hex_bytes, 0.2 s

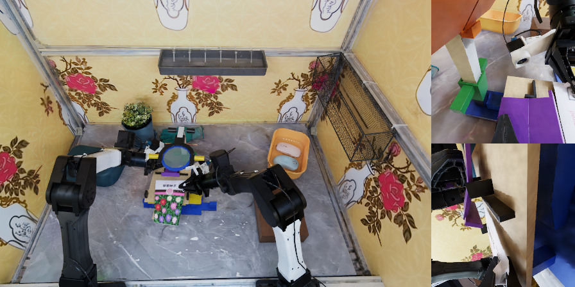R -112 817 474, -93 38 -2, 38 91 -16, 9. L -179 807 576, 93 36 12, 13 -1 -99, 0. Camera 902, 1 76 65, 100 -1 0

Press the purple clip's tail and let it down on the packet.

7FC7FF8048047F57FCF67800800800800800800FFF
